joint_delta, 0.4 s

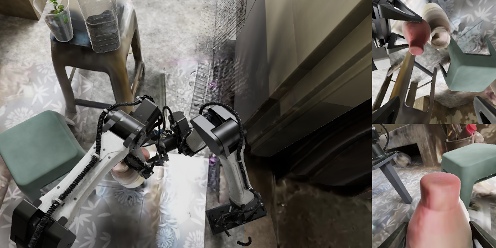R joints 18 136 46 47 -74 -28, 294 -36 300, -10 98 -19, 97 5 -23, 73. L joints -50 116 108 -79 -14 107, 291 23 471, 22 11 -97, -41 91 1, 94. Camera 44 26 1244, 32 -25 -91, -30 -94 16

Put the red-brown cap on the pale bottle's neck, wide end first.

R528555539682454561490
